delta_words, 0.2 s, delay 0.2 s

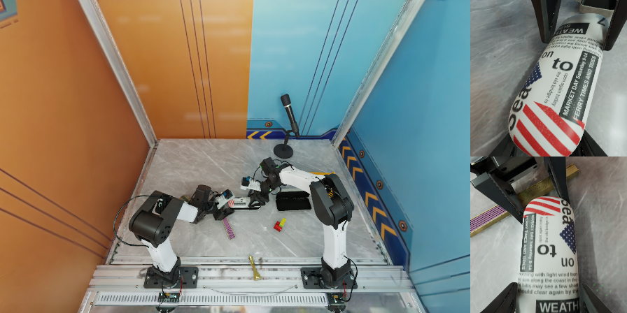R 71 831 444, -63 76 -18, 0 23 97, 57. L -30 867 429, 75 58 33, 40 0 -92, 54. Camera 880, 0 76 65, 100 0 0

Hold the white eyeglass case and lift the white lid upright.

R right 1 up 4 tipnear 14 cw 1 tipleft 1 open 36 L right 1 near 2 cw 1 close 3
